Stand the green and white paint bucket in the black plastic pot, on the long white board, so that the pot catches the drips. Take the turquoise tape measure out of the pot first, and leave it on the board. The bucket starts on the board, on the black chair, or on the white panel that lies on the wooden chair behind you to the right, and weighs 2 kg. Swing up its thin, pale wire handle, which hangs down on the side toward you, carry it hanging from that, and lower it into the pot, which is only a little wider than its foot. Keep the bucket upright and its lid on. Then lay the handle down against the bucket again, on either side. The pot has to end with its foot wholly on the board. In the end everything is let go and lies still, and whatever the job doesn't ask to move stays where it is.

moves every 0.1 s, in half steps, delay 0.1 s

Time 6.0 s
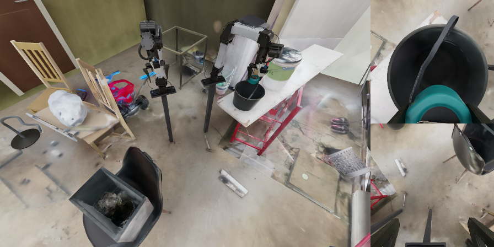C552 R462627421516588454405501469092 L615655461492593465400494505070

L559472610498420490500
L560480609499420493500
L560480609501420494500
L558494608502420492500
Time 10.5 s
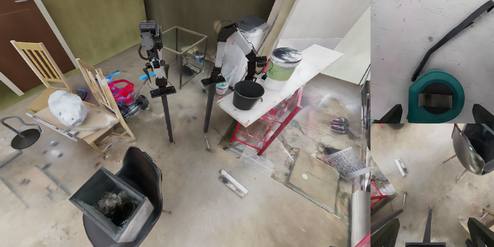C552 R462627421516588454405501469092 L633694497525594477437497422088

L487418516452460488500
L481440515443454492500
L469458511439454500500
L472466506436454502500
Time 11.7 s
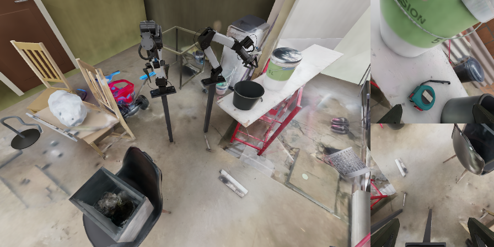C552 R462627421516588454405501469092 L635665513570552452498433426088

L506488528425460514500
L507490533425460514500
L508492536424460516500
L511494540424460516500
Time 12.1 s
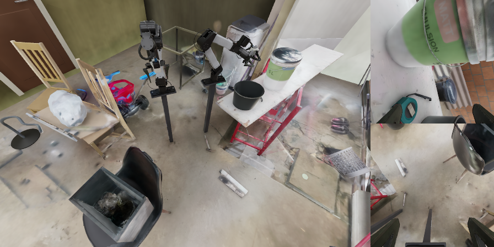C552 R462627421516588454405501469092 L640659521582536456513412453088

L513498543423460518500
L514504546422458520500
L516508547422458520500
L518508548425458517500
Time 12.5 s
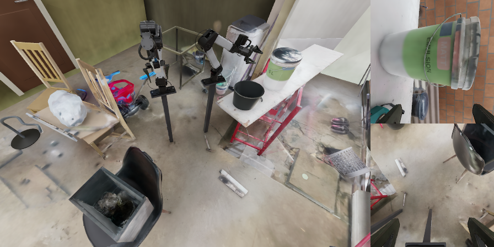C552 R462627421516588454405501469092 L644653529591522464520403489088

L518510552429458515500
L512516542441466514500
L506520535452472513500
L501524523469482511500
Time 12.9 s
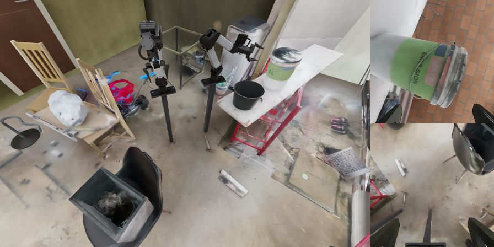C552 R462627421516588454405501469092 L647650535595516475522405523088

L499524515482488509500
L497524510490492506500
L496522507495494504500
L495522504496496503500
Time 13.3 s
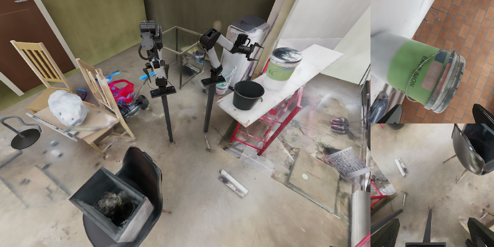C552 R462627421516588454405501469092 L648650537596516478523408533088

L495522504
L496522503
L496516503
L497506501
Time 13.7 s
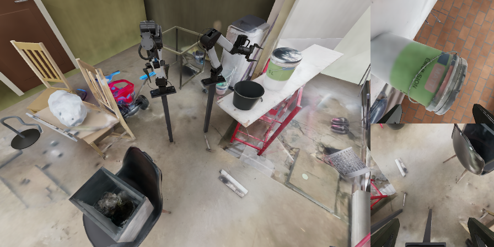C552 R462627421516588454405501469092 L648652537596517479524409535088

hold
hold
hold
L523502503502504501500
L546504506502506501500
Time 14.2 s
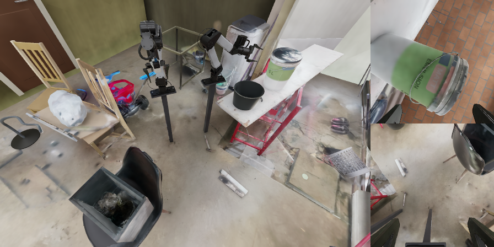C552 R462627421516588454405501469092 L648653538596517479524409535088

L568504509500510500500
L579482510503512495500
L581476504504512493500
L579480496504516493500
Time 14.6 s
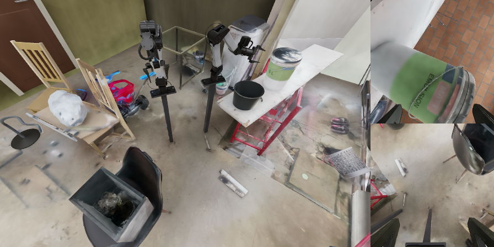C552 R462627421516588454405501469092 L657658542596520479527411536088

L566482490504514493500
L556482484504512493500
L548480478504512493500
L547478480504508493500
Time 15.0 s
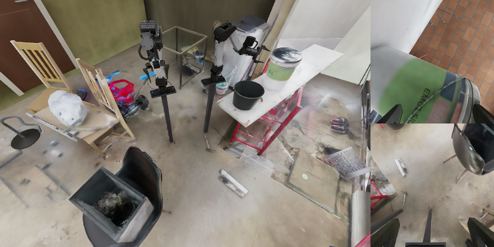C552 R462627421516588454405501469092 L666659542595520475528411535088

L546480481503506495500
L545482483503504495500
L535480489503502495500
L524480492503502495500
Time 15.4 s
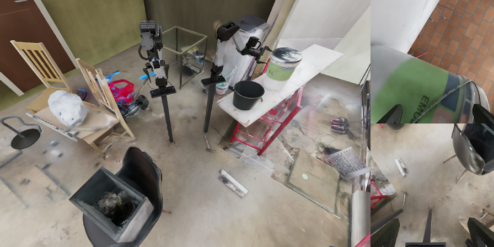C552 R462627421516588454405501469092 L672659539594520472529410534088

L519478494503502495500
L517478493503502495500
L517478493503502495500
L515478492503504495500
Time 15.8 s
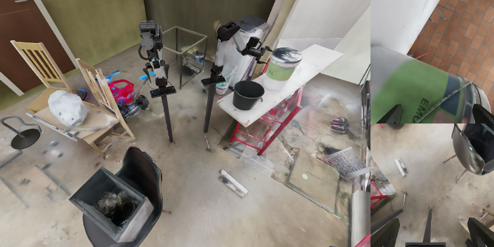C552 R462627421516588454405501469092 L673659539594520473528410534088

L512484495
L506492497
L502500496
hold
